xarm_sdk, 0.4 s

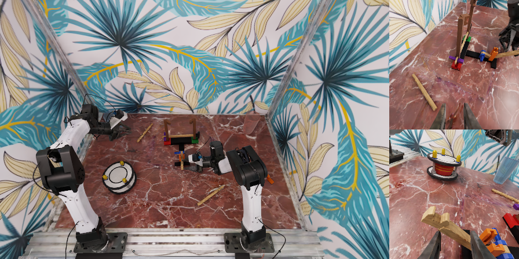R 339 -27 68, -2 98 -18, 96 7 26, 39. L 458 252 191, 34 -77 -54, -92 -40 0, 21. Camera -110 -60 911, 63 -2 -78, 0 -100 2
right.set_servo_cartesian([338.7, -26.8, 67.7, 125.3, -71.6, 147.3])
right.set_gripper_position(354)
left.set_servo_cartesian([458.1, 252.1, 191.0, 179.6, -57.4, -66.0])
left.set_gripper_position(194)

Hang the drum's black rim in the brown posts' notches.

right.set_servo_cartesian([339.2, -23.2, 69.2, 122.9, -70.3, 149.6])
right.set_gripper_position(362)
left.set_gripper_position(199)
